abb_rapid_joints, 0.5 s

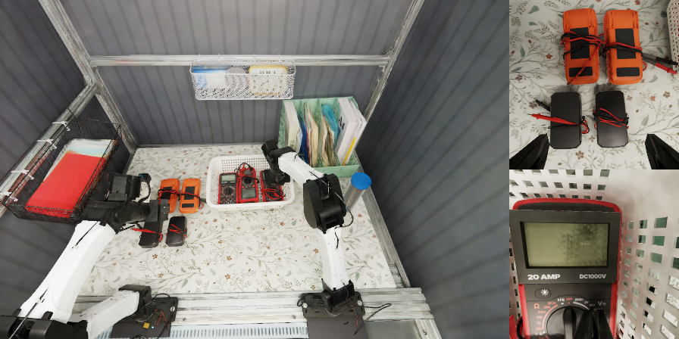R joints 20 128 106 -56 8 16, 461 -156 57, 24 -5 -97, 6 -100 7, 0. L joints -5 62 58 -55 -4 -5, 271 288 184, 51 0 -86, 1 -100 0, 85. Camera -119 -49 873, 63 -1 -78, -3 -100 0
T_ROB_R: MoveAbsJ [20.2,127.8,106.3,-56.1,8.0,16.0], vmax, fine, tool0;
T_ROB_R: g_MoveTo 0.0;
T_ROB_L: MoveAbsJ [-5.5,62.1,58.0,-54.8,-4.2,-5.0], vmax, fine, tool0;
T_ROB_L: g_MoveTo 85.5;

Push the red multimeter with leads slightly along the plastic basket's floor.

T_ROB_R: MoveAbsJ [22.5,130.1,107.1,-55.3,8.4,17.9], vmax, fine, tool0;
T_ROB_L: g_MoveTo 86.8;
